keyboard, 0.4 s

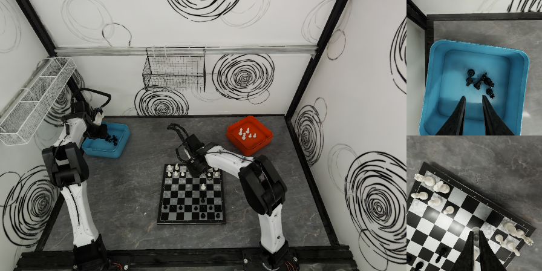R -28 832 486, -18 94 27, 86 1 52, 8. L -507 819 686, 0 89 45, 100 0 0, 28. Camera 896, 0 77 64, 100 0 0

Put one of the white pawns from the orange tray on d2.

R> x4 L> a3 f9 w2
